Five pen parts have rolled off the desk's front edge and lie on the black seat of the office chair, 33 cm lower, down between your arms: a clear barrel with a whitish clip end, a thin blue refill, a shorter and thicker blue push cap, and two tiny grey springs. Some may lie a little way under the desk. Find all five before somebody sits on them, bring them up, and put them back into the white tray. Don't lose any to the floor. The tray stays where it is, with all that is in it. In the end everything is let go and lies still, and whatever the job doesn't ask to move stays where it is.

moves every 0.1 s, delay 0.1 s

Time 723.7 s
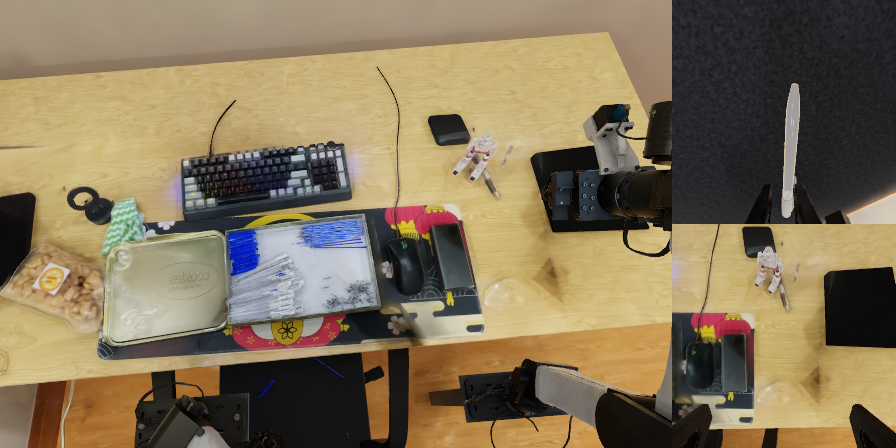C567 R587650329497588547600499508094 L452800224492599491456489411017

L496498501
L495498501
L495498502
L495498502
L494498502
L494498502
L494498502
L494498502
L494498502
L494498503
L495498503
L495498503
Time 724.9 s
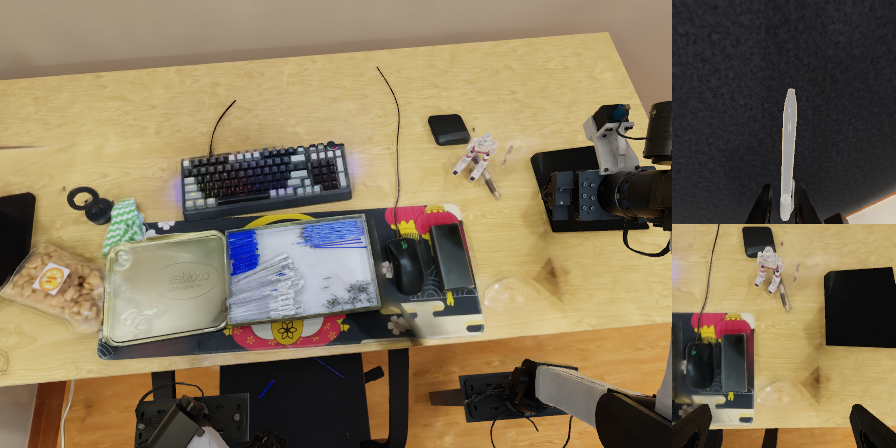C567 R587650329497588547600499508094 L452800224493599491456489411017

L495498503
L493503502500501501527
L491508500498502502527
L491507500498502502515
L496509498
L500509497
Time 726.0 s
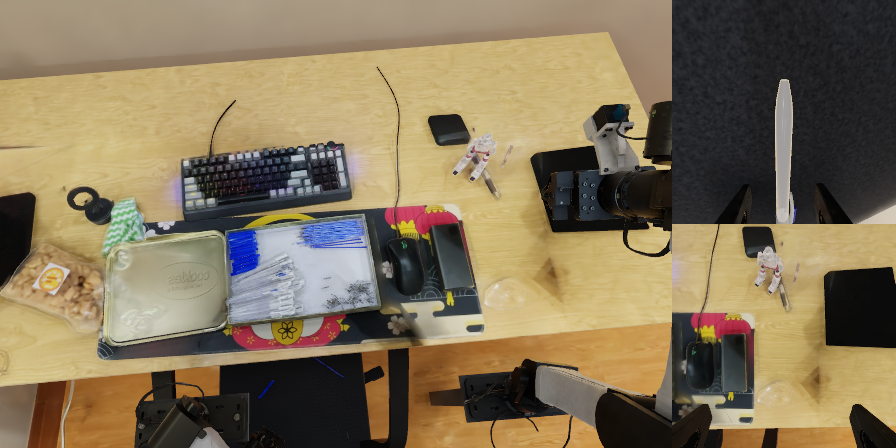C567 R587650329497588547600499508094 L449805224491599489455486412044

L501508499
L501507499
L501507499
L501507498
L502507498
L502507499
L502507499
L502507498
L502507498
L502507498
L502507498
L502507498
L502507498
L501507499
L502507498499501500495
L502507498500501500495
L502507498499501500492
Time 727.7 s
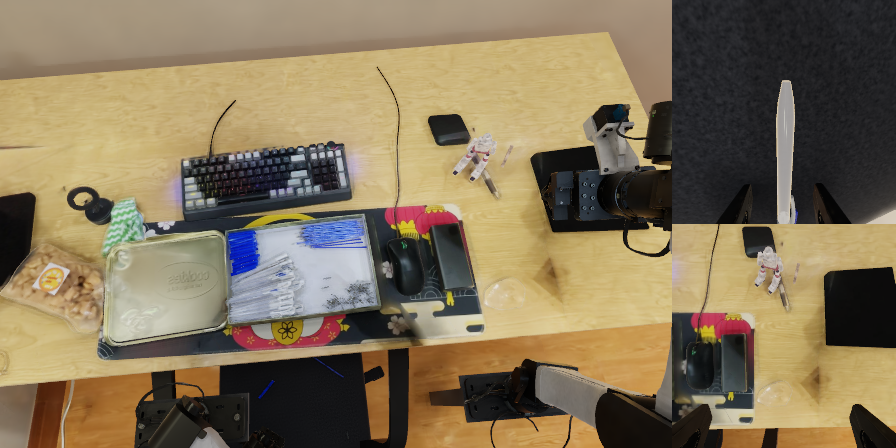C567 R587650329497588547600499508094 L450805224492599490454487412041

L500506497499501501492
L500506496498501501492
L500506495497501501492
L499506493497501502492
L499505492496501502492
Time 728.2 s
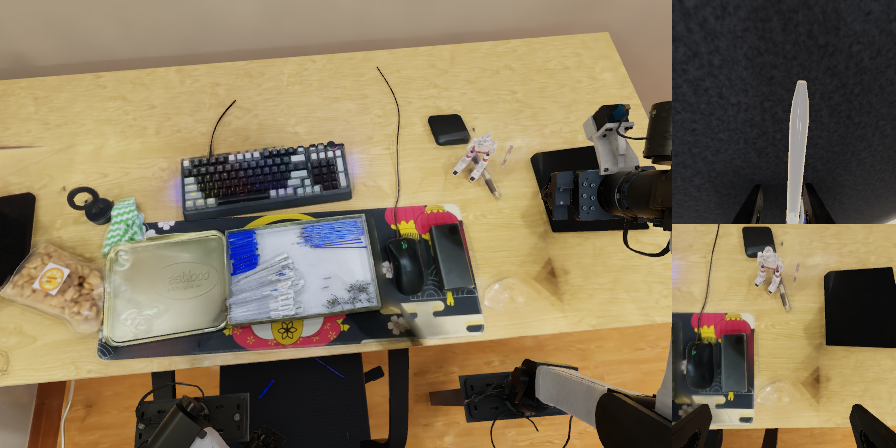C567 R587650329497588547600499508094 L450806225493600493454490412028

L498505491495501502492
L498505490495501503492
L497505490494501503492
L496505489494501504492
L497505488493501504493
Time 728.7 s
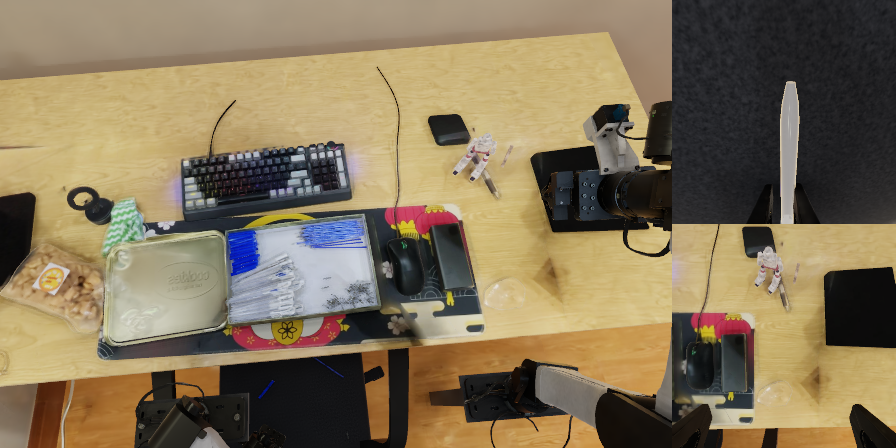C567 R587650329497588547600499508094 L451806226495600495454493411014

L496505488493501504495
L497505488493501503495
L497504488493501503495
L496504488493501504495
L498498487494500504506
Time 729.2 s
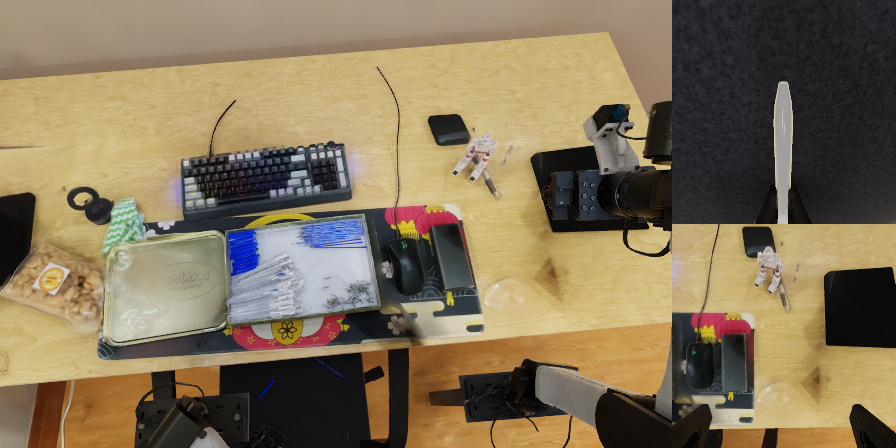C567 R587650329497588547600499508094 L451806226495600495454493411009

L500492486494500504500
L508479484494499504500
L515467484495498505500
L526453495500495505500
L531447506503493506500
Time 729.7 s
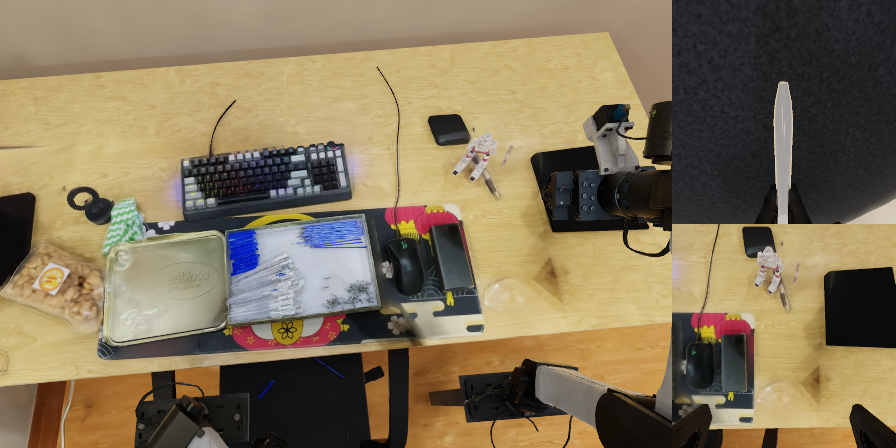C567 R587650329497588547600499508094 L455800222493599489455487411009

L529445519506492508500
L522445527507492510500
L513445534508494512500
L508444537508495512500
L506443538507496511500
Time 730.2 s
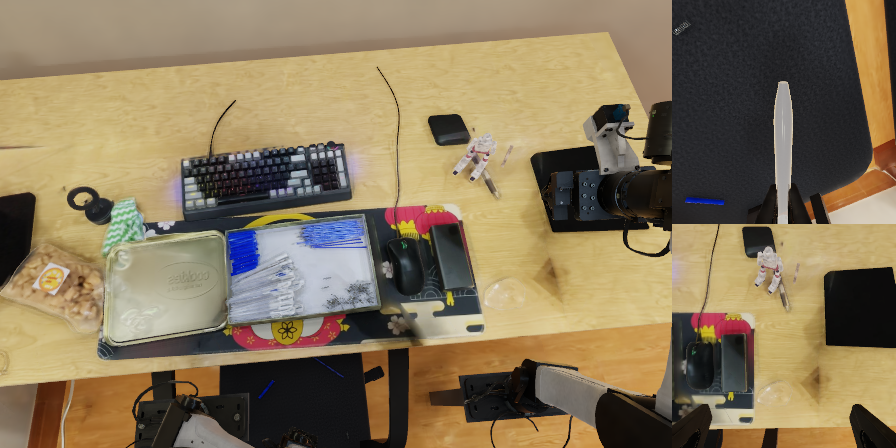C567 R587650329497588547600499508094 L473778226493599488470487406009

L507442538506497510500
L505442538506497510500
L508441537505497508500
L508440538504497508500
L506440539503497507500
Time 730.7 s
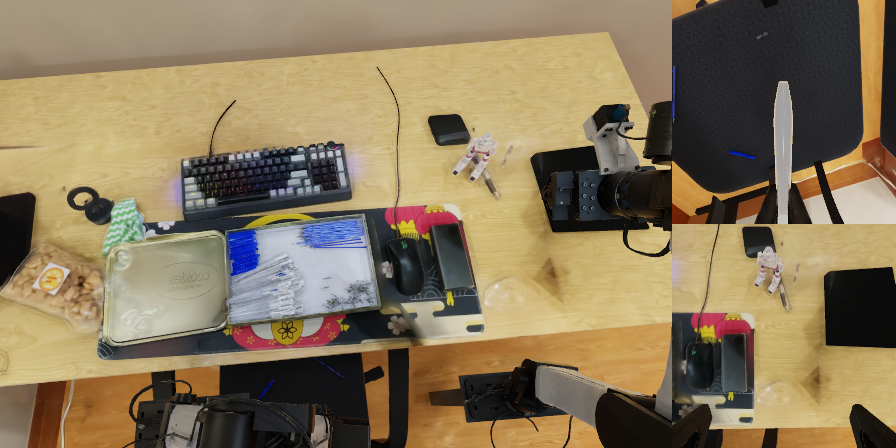C567 R587650329497588547600499508094 L481756239491599491480489403009

L504440540503496507500
L503440540502497507500
L502440541501497506500
L502441543501496505500
L499442545500496505500
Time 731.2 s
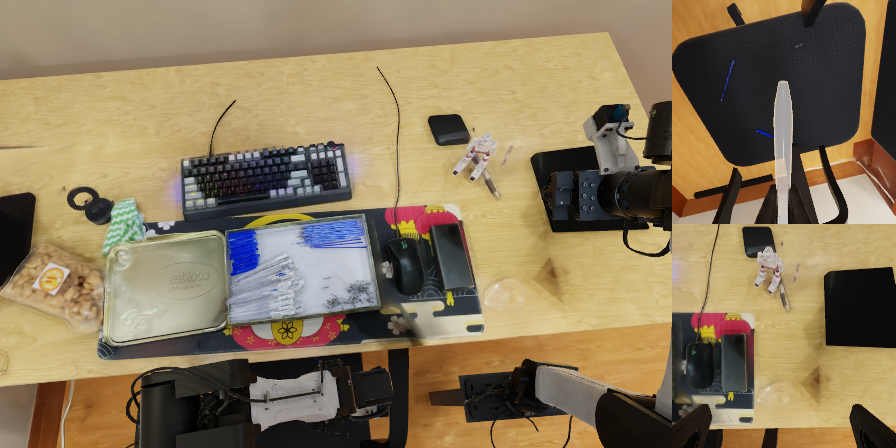C567 R587650329497588547600499508094 L489735254491599490490489401009

L499444547500496504500
L498447550500497503500
L498449552500497502500
L496457549500498501500
L495465544499499501500
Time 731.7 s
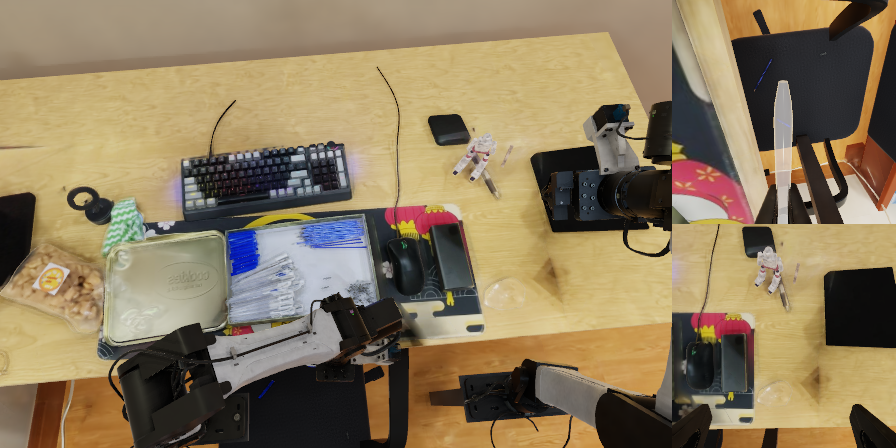C567 R587650329497588547600499508094 L493716275493599490501490401009

L492474539499499503500
L492482539498499503500
L494485541498499502500
L494486543499499500500
L495490544499499500500
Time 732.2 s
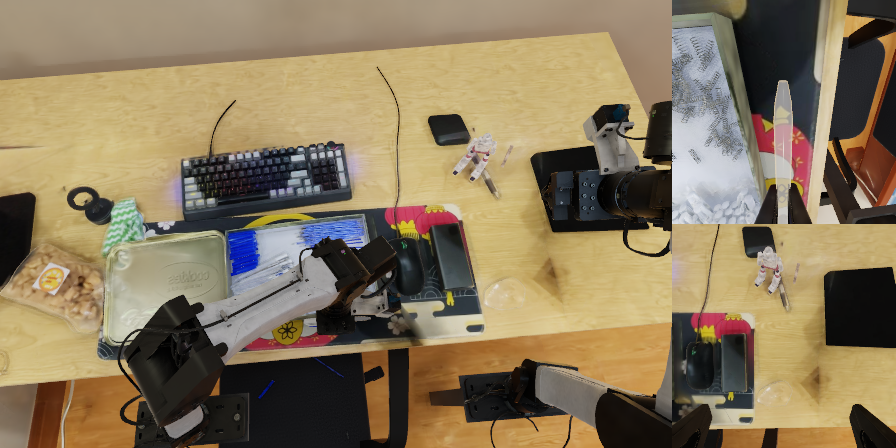C567 R587650329497588547600499508094 L493708292495599489507489401009

L495494544499499499500
L495497544498499500500
L494503542498499500500
L494507541497499499500
L493510538497500499500
